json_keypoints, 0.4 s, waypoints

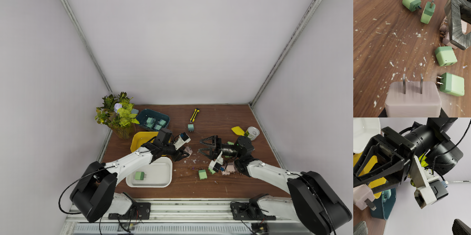R 255 -57 198, 18 98 -5, 8 3 100, 86. L 261 18 118, 14 -79 -59, -90 -35 26, 40. Camera -49 58 799, 64 2 -77, 0 -100 -2
{"right": {"points": [233.8, -175.2, 204.0, 250.7, -59.0, 145.5, 259.0, -55.4, 251.3]}, "left": {"points": [244.0, 113.5, 188.9, 234.2, 7.7, 125.5, 288.1, 28.9, 110.1]}}

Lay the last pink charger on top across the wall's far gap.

{"right": {"points": [237.4, -152.6, 211.0, 253.8, -33.4, 158.2, 254.0, -34.1, 265.3]}, "left": {"points": [246.1, 128.9, 195.5, 243.8, 9.8, 171.1, 281.6, 16.8, 164.7]}}
